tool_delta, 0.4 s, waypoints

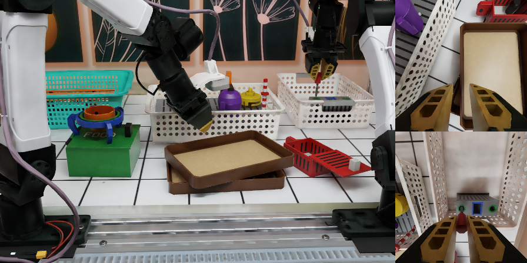R 320 270 1078, 0 98 20, 100 0 1, 14. L 7 319 842, 45 87 22, 43 0 -90, 24. Camera 403, 0 37 93, 100 0 0

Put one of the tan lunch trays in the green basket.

R506457441516513485486 L500500500500500500499
